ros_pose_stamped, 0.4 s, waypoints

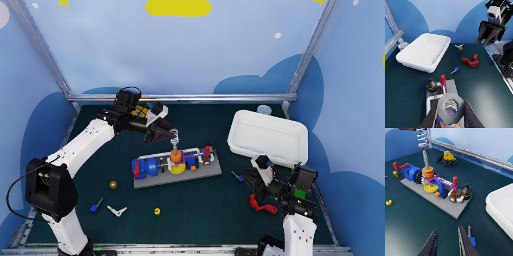R 231 -247 197, 66 65 -37, 70 -71 0, 24. L 363 11 265, -3 -94 -34, -100 2 2, 31. Camera -125 -58 883, 64 -1 -77, -1 -100 0
right_pose: {position: {x: 0.2307, y: -0.2471, z: 0.1970}, orientation: {x: -0.767, y: -0.313, z: -0.518, w: 0.215}}
right_gripper: {position: 0.0240}
left_pose: {position: {x: 0.3634, y: 0.0113, z: 0.2649}, orientation: {x: 0.576, y: -0.582, z: 0.395, w: 0.416}}
left_gripper: {position: 0.0307}

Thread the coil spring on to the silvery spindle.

right_pose: {position: {x: 0.2304, y: -0.2468, z: 0.1969}, orientation: {x: -0.767, y: -0.313, z: -0.518, w: 0.215}}
right_gripper: {position: 0.0246}
left_pose: {position: {x: 0.3632, y: 0.0125, z: 0.2524}, orientation: {x: 0.578, y: -0.581, z: 0.401, w: 0.409}}
left_gripper: {position: 0.0000}
